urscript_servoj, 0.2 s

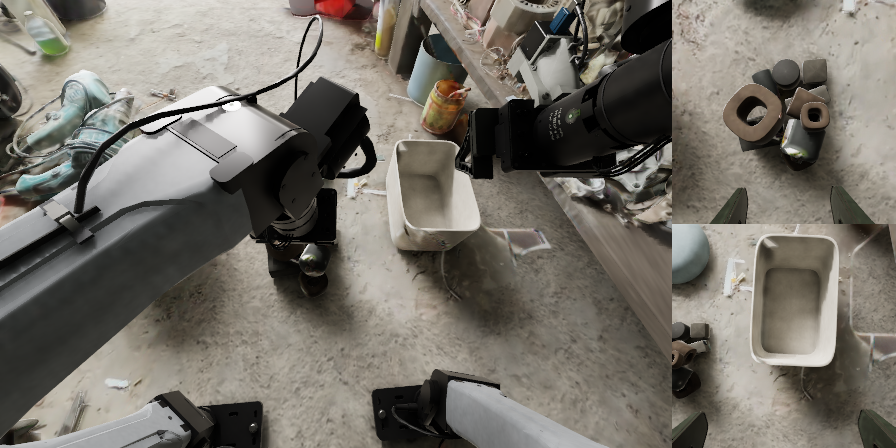R joints -14 78 99 -85 -6 -10, 274 -238 310, 45 -1 -89, -3 -100 -1, 92. L joints -40 85 80 -68 -11 -33, 262 13 193, 33 -2 -94, -8 -100 -1, 53. Camera 60 -10 557, 48 -8 -87, -8 -100 4
servoj([-0.2374, 1.3606, 1.7254, -1.4840, -0.1025, -0.1807]) # right
rq_move(0) # right
servoj([-0.6905, 1.4920, 1.3926, -1.1944, -0.1916, -0.5826]) # left
rq_move(108) # left

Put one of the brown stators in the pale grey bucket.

servoj([-0.7761, 1.6102, 1.3702, -1.0897, -0.2407, -0.7356]) # left
rq_move(111) # left
